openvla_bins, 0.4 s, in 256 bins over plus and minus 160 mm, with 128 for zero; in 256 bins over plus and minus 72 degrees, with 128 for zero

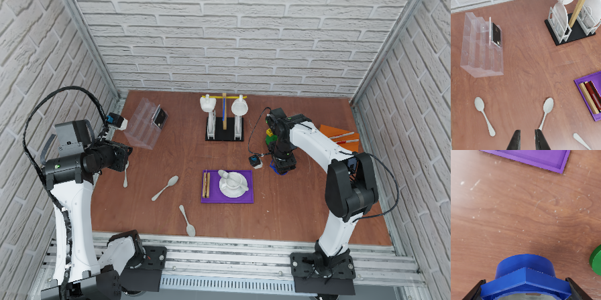R 197 52 947, 3 50 87, -24 -84 49, 67. L -294 -1 767, 24 -19 95, 94 28 -18, 14. Camera 932, -1 -54 -84

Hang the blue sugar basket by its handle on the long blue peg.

119 111 127 131 123 173 169 128 128 128 128 128 128 38
